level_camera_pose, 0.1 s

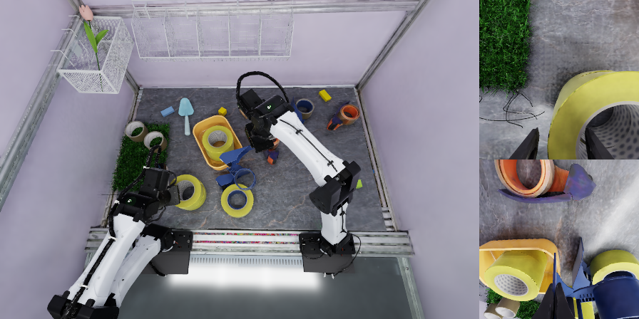R 37 674 330, -13 99 9, 35 13 -93, 3. L -283 765 175, -4 93 36, 99 0 13, 46. Camera 851, -3 93 38, 100 3 0
R509669333487599509535513407003 L429691294496593536599500513046

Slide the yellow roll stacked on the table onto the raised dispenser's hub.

R509669332487599509535513407000
